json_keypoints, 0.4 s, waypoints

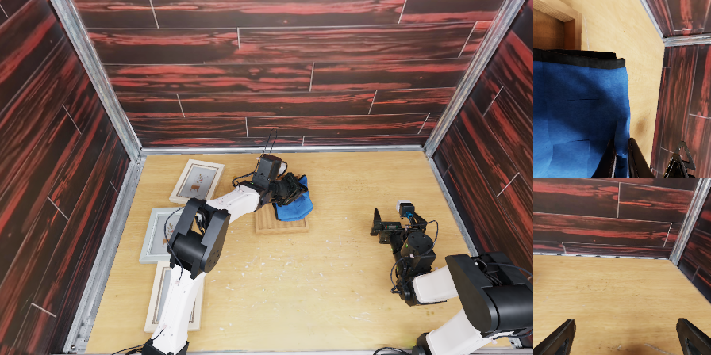R 380 -304 120, 99 -10 -12, -9 -99 9, 90. L 495 -53 80, 36 -77 -53, 10 -53 84, 9. Camera -107 69 882, 63 0 -77, -1 -100 0
{"right": {"points": [261.0, -292.4, 134.5, 384.3, -249.4, 115.0, 374.9, -358.5, 124.7]}, "left": {"points": [451.2, 39.5, 142.9, 496.0, -60.6, 92.0, 493.1, -45.3, 67.6]}}

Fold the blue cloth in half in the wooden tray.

{"right": {"points": [261.0, -292.4, 134.5, 384.3, -249.4, 115.1, 374.8, -358.5, 124.8]}, "left": {"points": [454.0, 35.8, 154.1, 500.0, -63.8, 104.4, 498.9, -53.7, 87.2]}}
